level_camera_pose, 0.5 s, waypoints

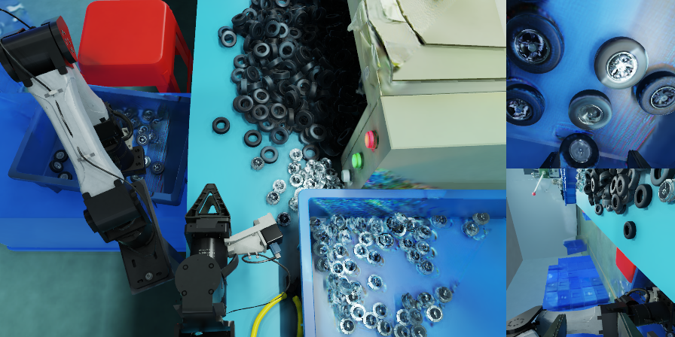R -68 612 205, -2 20 98, 0 98 -20, 39. L -318 956 380, 3 100 -4, 98 -2 20, 50. Camera 744, 0 92 38, 100 0 0
R483653301498520598500598480039 L421739345503600496598498520050

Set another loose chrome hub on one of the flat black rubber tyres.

R483653301498520598500598480040 L420687348501600499598499520050
